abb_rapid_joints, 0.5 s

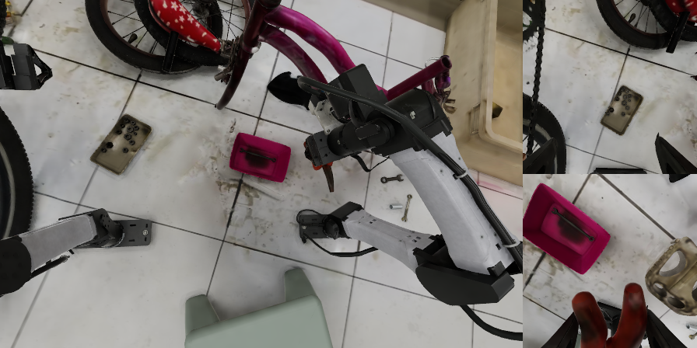R joints 29 68 72 -85 1 9, 176 -214 212, 16 7 -98, 35 -94 -1, 59. L joints 13 76 99 -84 6 11, 272 355 320, 48 0 -88, 1 -100 0, 92. Camera 3 0 721, 22 -14 -97, -3 -99 13
T_ROB_R: MoveAbsJ [29.0,67.8,72.2,-84.8,1.0,8.8], vmax, fine, tool0;
T_ROB_R: g_MoveTo 59.1;
T_ROB_L: MoveAbsJ [12.8,76.2,98.6,-84.3,6.3,11.0], vmax, fine, tool0;
T_ROB_L: g_MoveTo 91.8;

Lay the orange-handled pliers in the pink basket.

T_ROB_R: MoveAbsJ [40.9,82.3,82.1,-84.8,1.7,7.8], vmax, fine, tool0;
T_ROB_R: g_MoveTo 17.2;
